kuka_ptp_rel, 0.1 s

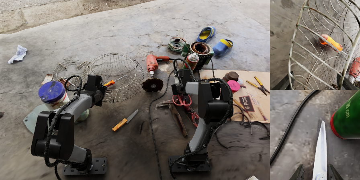R joints -1 108 57 -4 5 -13, 437 -274 23, 56 -10 -82, 11 -97 20, 42. L joints -10 83 45 -16 -2 -79, 358 194 91, 59 -7 -81, 75 -31 58, 70. Camera -147 36 861, 57 -3 -82, -3 -100 2

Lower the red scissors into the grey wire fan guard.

R: PTP_REL {A1 0.00, A2 0.10, A3 0.08, A4 -0.05, A5 -0.04, A6 0.06}
L: GRIP(29.5)
